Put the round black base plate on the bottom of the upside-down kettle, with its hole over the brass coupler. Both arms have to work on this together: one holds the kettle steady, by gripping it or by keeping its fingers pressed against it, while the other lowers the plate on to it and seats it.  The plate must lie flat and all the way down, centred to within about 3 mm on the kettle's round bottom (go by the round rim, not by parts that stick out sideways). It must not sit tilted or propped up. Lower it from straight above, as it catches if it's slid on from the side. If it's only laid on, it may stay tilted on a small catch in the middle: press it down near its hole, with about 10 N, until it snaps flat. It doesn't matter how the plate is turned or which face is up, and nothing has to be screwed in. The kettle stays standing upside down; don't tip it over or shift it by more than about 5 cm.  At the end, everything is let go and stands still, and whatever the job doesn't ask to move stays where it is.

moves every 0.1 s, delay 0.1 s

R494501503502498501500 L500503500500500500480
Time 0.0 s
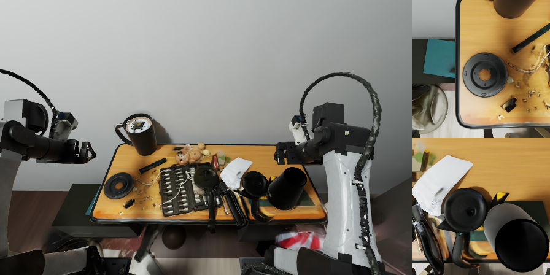C549 R570625338498589545600502501094 L401624339502588547600498499093

R488502507503496502500 L500506500500500500480
R475505514507492504500 L499511500501500500489
R465503521511488506500 L499512500
R470499519511491506500 L499506501503500501500
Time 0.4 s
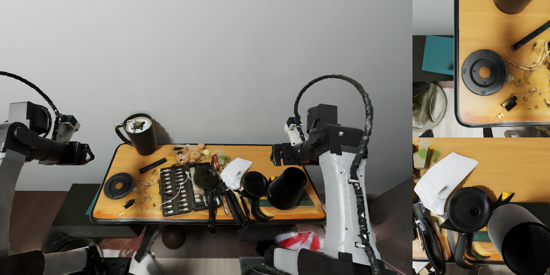C549 R567628339495589544600503506094 L401628339503590544600497500074

R469495523514491508500 L499505502504500501500
R465496526515490509500 L498508503505499501500
R464497524514489509500 L498511501504499501500
R461496526515488510500 L498513502504499501500
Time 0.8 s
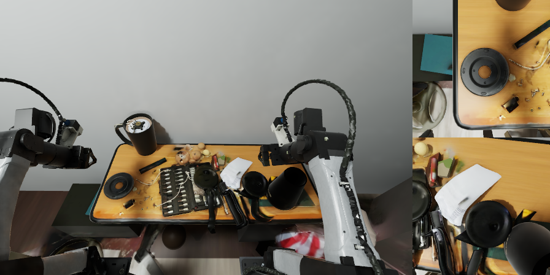C549 R557631344485586550598507517094 L401632338502590544600497500074

R460495528516488510500 L497514503505499501500
R462494526515489509500 L497514503505499501500
R460492527516488510500 L497516504505499501500
R459492529517487511500 L495516505506499501500
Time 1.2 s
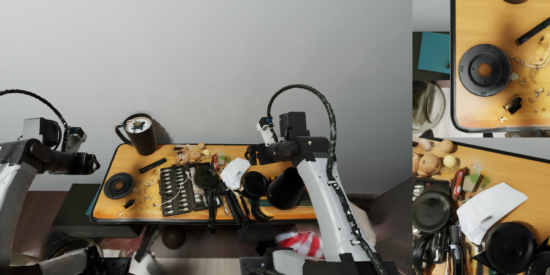C549 R547634349473580554595512529094 L401639338502590544600497500074

R462493526516488510500 L495515505506499501500
R459493527516487511500 L495516505506498501500
R457492529517487511500 L495516506506499502500
R461493526515488510500 L496514505506499501500
